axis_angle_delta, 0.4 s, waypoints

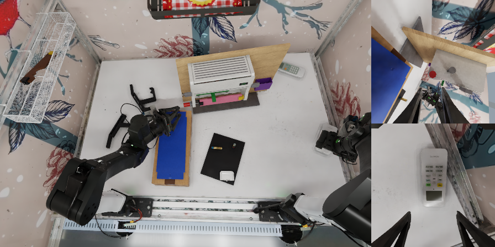R 235 -481 62, 22 -11 -97, -46 -89 0, 81. L 353 105 140, 70 -68 -22, 34 6 94, 35. Camera 0 5 853, 39 8 -92, 3 -100 -8

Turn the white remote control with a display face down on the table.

right position: 0.8 -0.6 -3.2; rotation: -0.33 -0.40 0.86 1.2; gripper: 8.1
left position: 0.0 0.0 0.0; rotation: 0.25 0.42 -0.87 0.1; gripper: 3.5
